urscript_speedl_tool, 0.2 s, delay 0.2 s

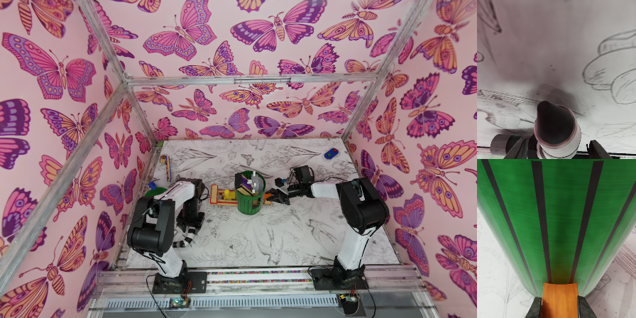R 129 825 437, -93 37 -1, -1 0 100, 28. L -214 856 288, -12 92 -36, 98 7 -16, 51. Camera 888, -1 78 62, 100 1 0

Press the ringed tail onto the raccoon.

speedl(in_tool([0.000, 0.000, 0.000, 0.00, 0.00, 0.00]), a=5) # right
rq_move(255) # right
speedl(in_tool([0.001, 0.003, 0.000, 0.00, 0.00, 0.00]), a=5) # left
rq_move(117) # left
